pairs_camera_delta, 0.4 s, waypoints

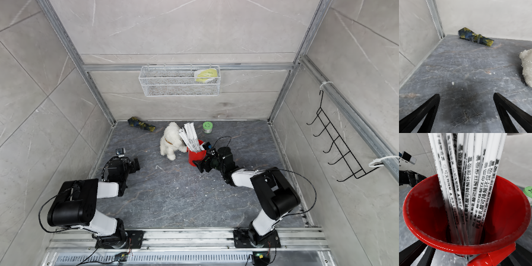R 4 130 903, -73 -19 65, 64 -51 57, 90. L -404 155 948, -17 -37 91, 98 -15 12, 94. Camera 891, -1 -65 -76

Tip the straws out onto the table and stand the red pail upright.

R: position x=-5 y=+49 z=-33 rotation rx=-25.5 ry=+1.3 rz=+0.5 grip=-41
